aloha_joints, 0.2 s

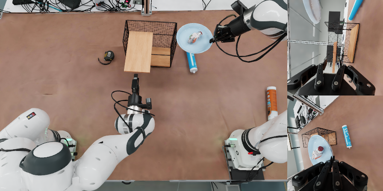R joints 42 -20 -28 -138 29 132 8, 465 -315 322, 10 53 -84, -15 -83 -54, 4. L joints 46 -51 -128 -132 81 125 -79, 347 73 157, 100 -5 3, 3 -5 -100, 50. Camera -89 22 1038, 35 1 -94, -1 -100 -1
[0.795, -0.890, -2.235, -2.308, 1.406, 2.176, -1.378, 0.56, 0.740, -0.344, -0.494, -2.417, 0.499, 2.305, 0.140, 0.05]

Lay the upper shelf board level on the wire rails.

[0.734, -0.515, -2.112, -2.408, 1.220, 2.165, -1.137, 0.56, 0.740, -0.344, -0.494, -2.417, 0.499, 2.305, 0.140, 0.00]
